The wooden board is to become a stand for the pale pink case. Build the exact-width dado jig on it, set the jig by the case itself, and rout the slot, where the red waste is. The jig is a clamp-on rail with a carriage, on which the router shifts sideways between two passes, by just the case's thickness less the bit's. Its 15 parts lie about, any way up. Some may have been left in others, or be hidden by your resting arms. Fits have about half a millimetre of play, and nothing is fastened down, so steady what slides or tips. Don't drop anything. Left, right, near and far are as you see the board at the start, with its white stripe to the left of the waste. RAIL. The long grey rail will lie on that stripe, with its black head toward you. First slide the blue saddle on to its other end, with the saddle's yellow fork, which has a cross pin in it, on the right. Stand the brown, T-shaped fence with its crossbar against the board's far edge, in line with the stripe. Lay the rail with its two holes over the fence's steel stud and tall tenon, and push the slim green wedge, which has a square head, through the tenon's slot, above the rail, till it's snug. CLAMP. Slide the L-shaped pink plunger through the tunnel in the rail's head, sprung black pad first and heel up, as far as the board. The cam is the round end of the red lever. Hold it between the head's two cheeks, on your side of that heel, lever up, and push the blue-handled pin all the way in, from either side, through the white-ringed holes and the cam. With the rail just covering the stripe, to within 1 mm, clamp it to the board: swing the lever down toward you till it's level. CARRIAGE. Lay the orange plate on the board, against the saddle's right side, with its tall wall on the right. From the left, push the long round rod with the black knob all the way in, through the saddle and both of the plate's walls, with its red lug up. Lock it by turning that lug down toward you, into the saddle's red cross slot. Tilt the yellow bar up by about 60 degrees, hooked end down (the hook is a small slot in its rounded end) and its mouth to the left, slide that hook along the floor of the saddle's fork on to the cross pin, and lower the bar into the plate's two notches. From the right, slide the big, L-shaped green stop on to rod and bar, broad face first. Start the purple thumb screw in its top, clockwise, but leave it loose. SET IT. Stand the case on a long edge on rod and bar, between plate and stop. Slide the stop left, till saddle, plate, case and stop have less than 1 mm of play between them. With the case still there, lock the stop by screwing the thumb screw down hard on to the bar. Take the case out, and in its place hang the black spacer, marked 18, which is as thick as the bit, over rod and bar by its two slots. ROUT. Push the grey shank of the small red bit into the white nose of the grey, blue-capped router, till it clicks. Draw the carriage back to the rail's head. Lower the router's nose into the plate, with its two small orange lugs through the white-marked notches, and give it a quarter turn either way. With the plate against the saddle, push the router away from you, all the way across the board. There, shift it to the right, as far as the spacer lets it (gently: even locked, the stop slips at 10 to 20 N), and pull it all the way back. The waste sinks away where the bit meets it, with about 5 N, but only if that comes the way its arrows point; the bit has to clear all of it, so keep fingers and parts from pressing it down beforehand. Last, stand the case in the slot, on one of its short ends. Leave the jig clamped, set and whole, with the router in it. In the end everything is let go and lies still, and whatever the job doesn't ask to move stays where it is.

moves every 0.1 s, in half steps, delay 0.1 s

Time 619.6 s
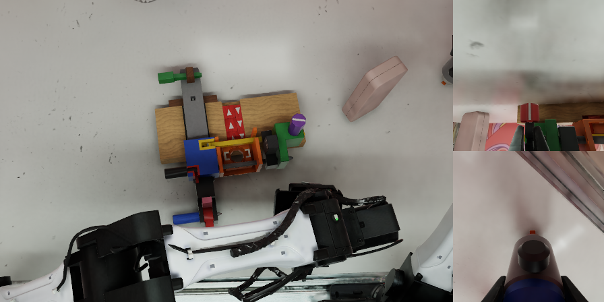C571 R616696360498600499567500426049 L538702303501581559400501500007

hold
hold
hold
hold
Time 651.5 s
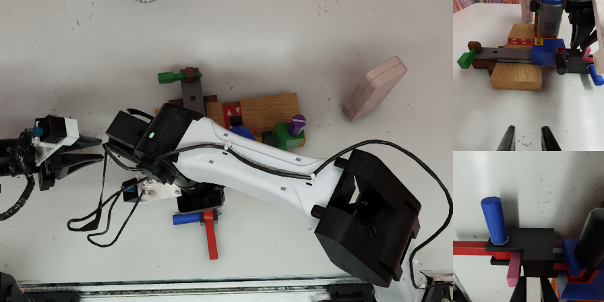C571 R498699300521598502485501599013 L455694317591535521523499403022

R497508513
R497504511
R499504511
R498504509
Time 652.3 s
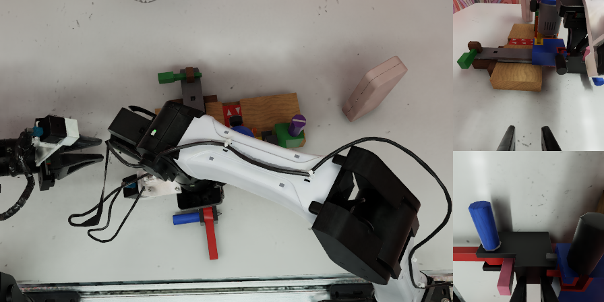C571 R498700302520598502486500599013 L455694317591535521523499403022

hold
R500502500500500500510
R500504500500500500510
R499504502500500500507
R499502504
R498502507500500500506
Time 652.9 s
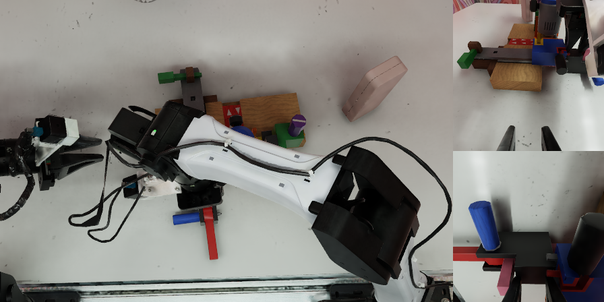C571 R498701302520598502486501599023 L455694317591535521523499403022

R499502511500500500505
R497502513500502500511
R498502515500502500509
R496502516500502500514
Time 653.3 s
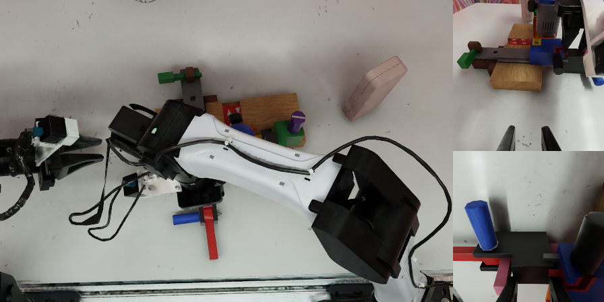C571 R498701303520598503486500599033 L455694317591535521523499403022

R495502514500500498509
R496502516500500498518
R496502516500500498513
R497502513500500500509
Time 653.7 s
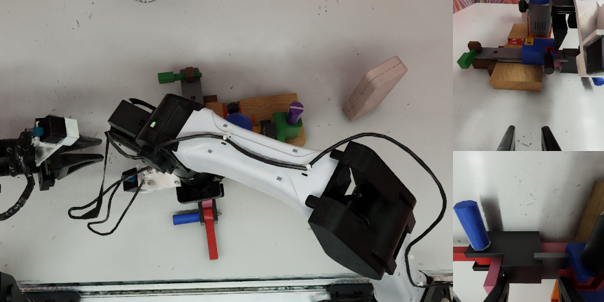C571 R498700305520598503486500599051 L455694317591535521523499403022

R497502505
R497502503
R497502503
R497502503
R497502503
R497502503
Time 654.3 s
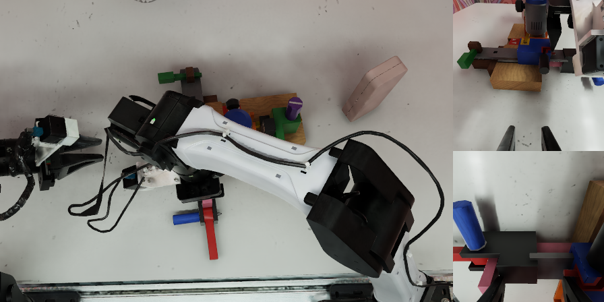C571 R498701306521598503486500599055 L455694317591535521523499403022

R497502503
R497502503
R497502503
R497502503
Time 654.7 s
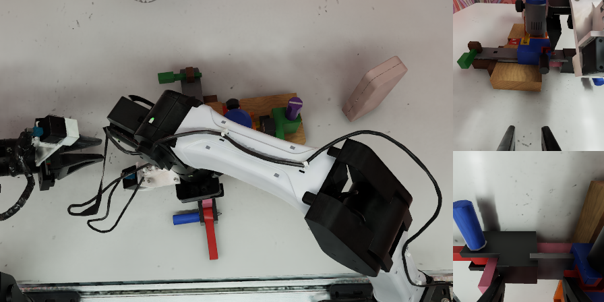C571 R498701306521598503485500599055 L455694317591535521523499403022

R497502503
R497502503
R499502502
R499502502
R497502505500500502505
R496502507500500502505
R496502509500500502508
R497502511500500500505
R497502513500500500511
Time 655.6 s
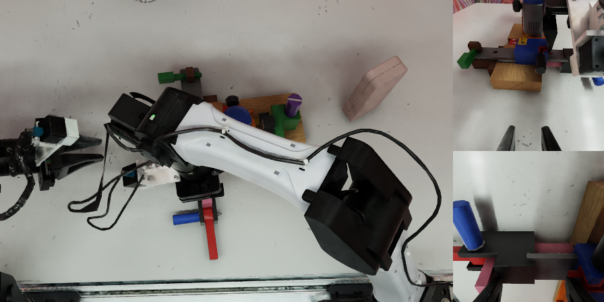C571 R498701306521598502486501599061 L455694317591535521523499403022

R497500513502500500509
R498500515502500500520
R498500515502500500516
R497500511502498500510
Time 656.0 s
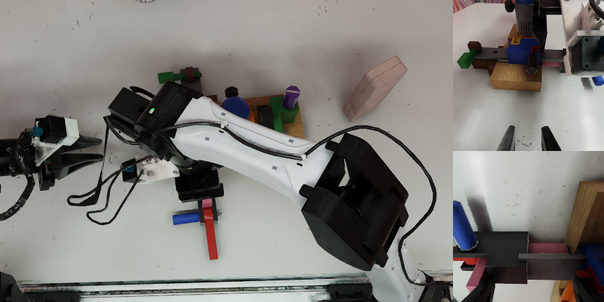C571 R497701308520598502487501599079 L455694317591535521523499403022

hold
hold
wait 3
R499496504502498500494
R501492504502498500494
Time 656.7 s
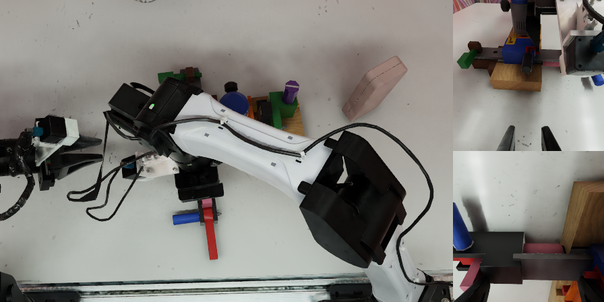C571 R497701309521598501486501599084 L455694317591535521523499403022

R500492508502500500488
R501494512502500500488
R499494515502502501488
R502494516500502500488
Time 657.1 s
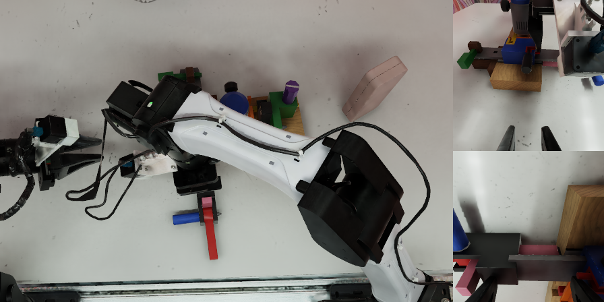C571 R496701310520598502485501599068 L455694317591535521523499403022

R502494518500502500488
R502494518500500500488
R505496511500500498488
R506500507500500498488
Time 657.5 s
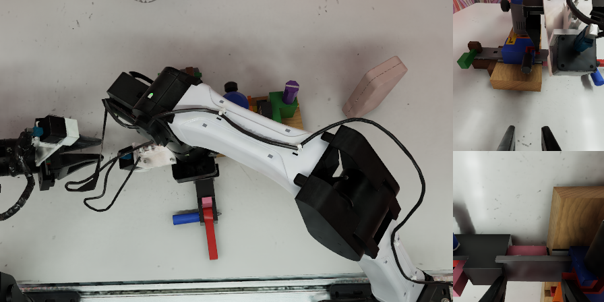C571 R496701313519598503486500599050 L455694317591535521523499403022

R507504502500500498488
R504506501500500500493
R503508497
R503508495
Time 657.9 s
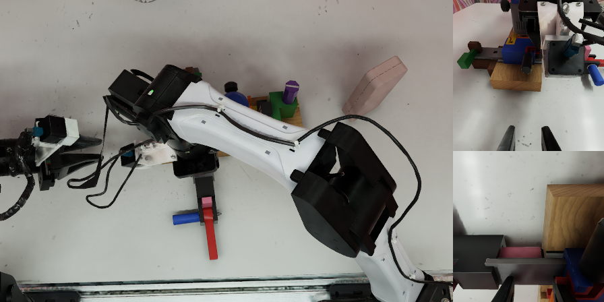C571 R496702315520598503486500599037 L455694317591535521523499403022

R504506493
R504506493
R504506493
R504506493
R504506493
R504506493
R504506493
R504506493
R504506493
R504506493
R504506493
R504506493
R504506493
R505506488498500500509
R504504484498500500509
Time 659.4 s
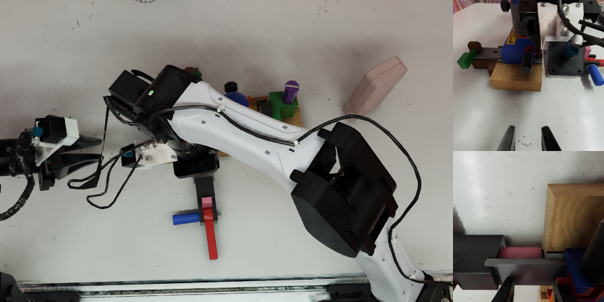C571 R496702315521598503485500599038 L455694317591535521523499403022

R506504490498500500508
R507504496
R506504499498502499506
R505504503498502499505
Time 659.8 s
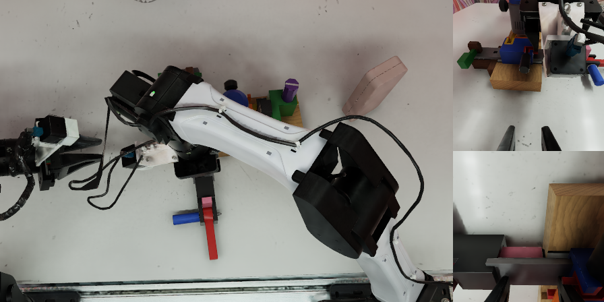C571 R497702315520598503485500599046 L455694317591535521523499403022

R504504507498502499513
R503504514500502498511
R502504516500502498515
R502504516500502498510
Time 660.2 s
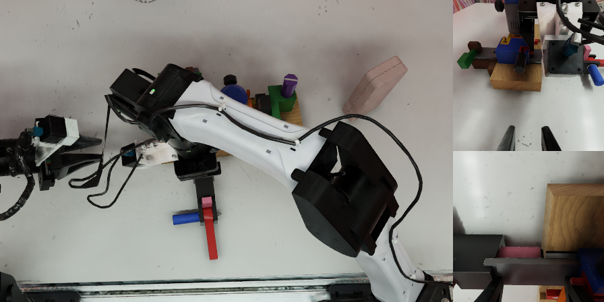C571 R496702315520598503485500599060 L455694317591535521523499403022

R502504518498502499517
R502504516498502499511
R502504516498502499521
R501504514500502498515
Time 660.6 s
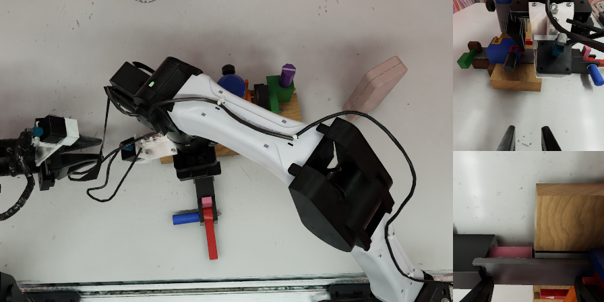C571 R496702318520598503485500599080 L455694317591535521523499403022

R502504510498502500509
R502504501
R504504501
R504504501
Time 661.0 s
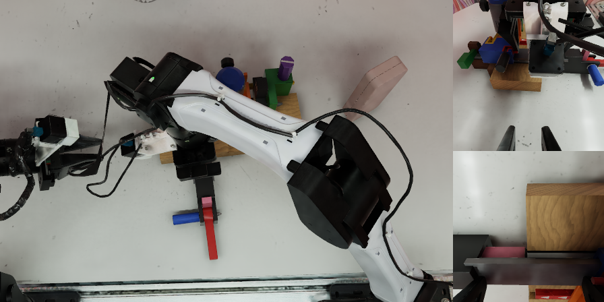C571 R496702319520598503485500599091 L455694317591535521523499403022

R504504501
R504504501
R504504501
R504504501
R502504501
R502504501
R502504501
R502504501
R502504501
R502504501
R502504501
R502504501500500498494
R502504501500500498494 L500500500
R498490499500500498488
R492478494500498498488
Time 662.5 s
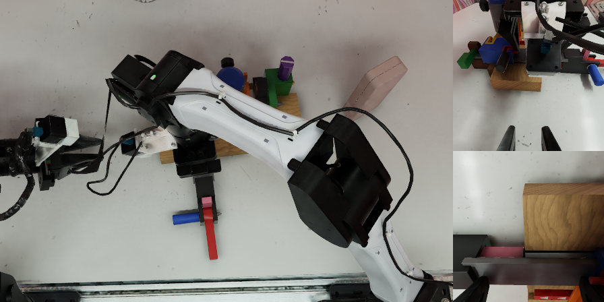C571 R496702320519598503486500599084 L455694317591535521523499403022

R490460492500498498488
R491444488500498498488
R498398484505502503488
R511356479510506506488
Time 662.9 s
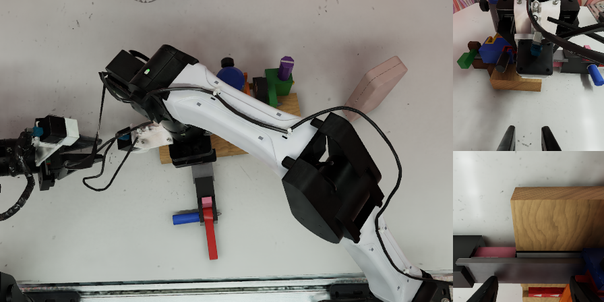C571 R494700322520598504486499599066 L455694317591535521523499403022

R530342472527524518488
R544334469547538532488
R549360472560550545488
R532394486570556557488
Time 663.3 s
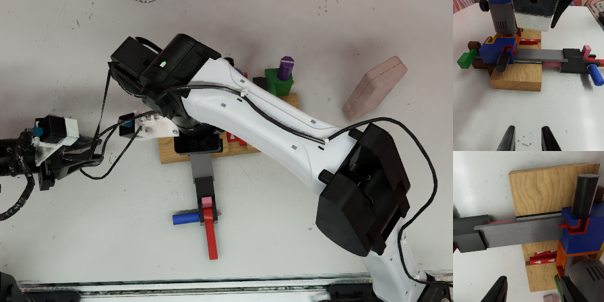C571 R499685321515598513497487599048 L455694317591535521523499403022

R514438499570560565488 L510502491486502510495
R503462512569564572488 L522504482472504519495
R497464519567564580488 L535506475459500535490
R492454525569564590488 L535506475452494547491
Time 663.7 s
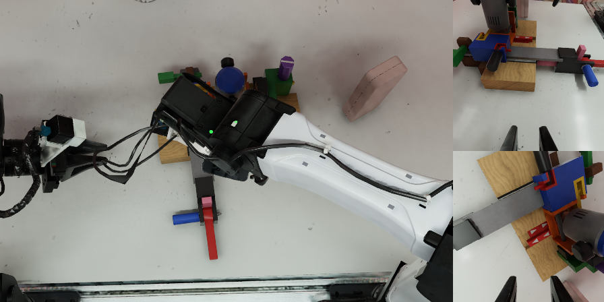C571 R508683318502592539528462588030 L458694315590540516520493402017

R488448528567564597488 L540510470447476560493
R489446530564562602488 L541516467443460570495
R487450532560558603490 L545520464451438570495
R487452532556556604494 L543522473463418567500
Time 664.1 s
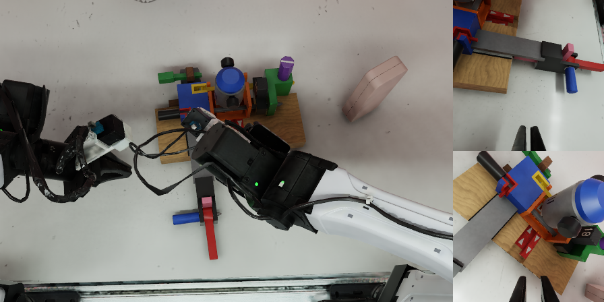C571 R512687319489577563564456563012 L469694306575566504525477406002

R485456532551548597500 L535520485479402550500
R484458535545542592500 L532520496495392536500
R481458533540532581500 L522518507504390516500
R480466530534526572500 L526506520515394501500
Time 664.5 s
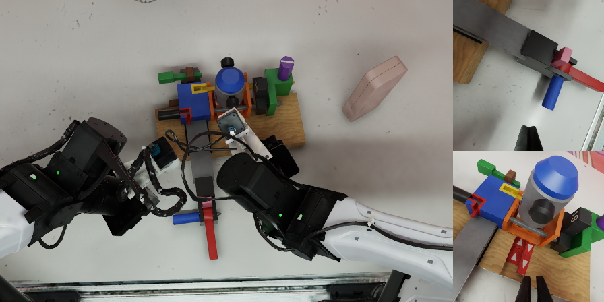C571 R515691322483559579587471540006 L479698295552585513557478421000

R482472527529520561500 L524496529521402485500
R483472525525516553500 L528486532523412476500
R483468523524514548500 L527480535523422468500
R483468523521512542500 L528474532522432464500
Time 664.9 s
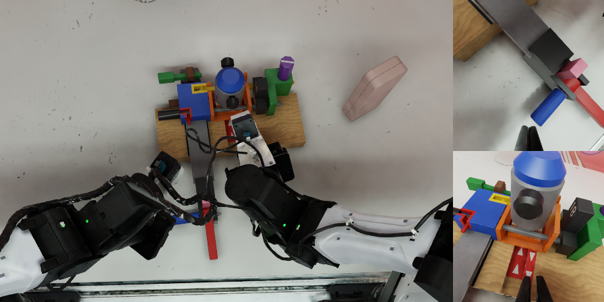C571 R515696325481548585594485530006 L483701292542584534582481446000

R484468520517508535500 L524476531520440464500
R486470518515506529500 L523476527518448465500
R487474515513504526500 L519480526517456469500
R487480514512502522500 L516482525516462471500
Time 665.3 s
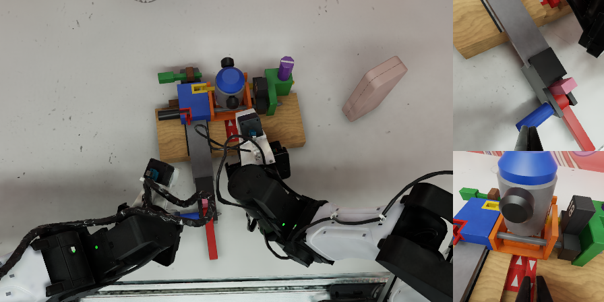C571 R514699328480543588596492526006 L486700291543577548589473463000

R487484515509502518500 L514482523514468474500
R483488516509500518500 L512482522513472476500
R481478513509498518500 L511484520513474478500
R479470507509496518500 L513484518513474478500
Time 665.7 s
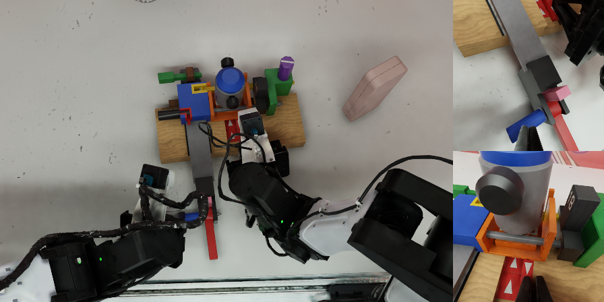C571 R515702330481542589597493523006 L488700291545571554590465472000

R480468503508496515500 L512486516511476479500
R482468500507496513500 L510484514511476477500
R483468498507496511500 L508484517511476477500
R483468498505496511500 L510486514511476477500
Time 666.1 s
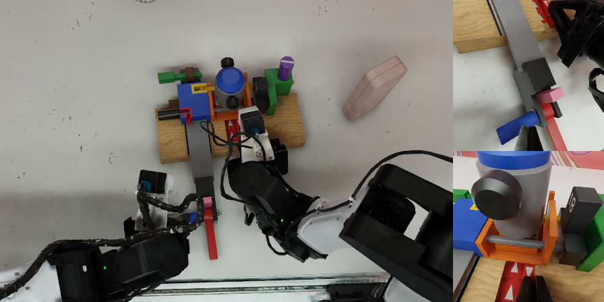C571 R514702331480540589597495523006 L490700290546567558588459478000

R485470498505498511500 L510486514511476477500
R488472501504498509500 L510484514510478475500
R490478500504500507500 L508484515510478475500
R492486500 L508482515508478475500
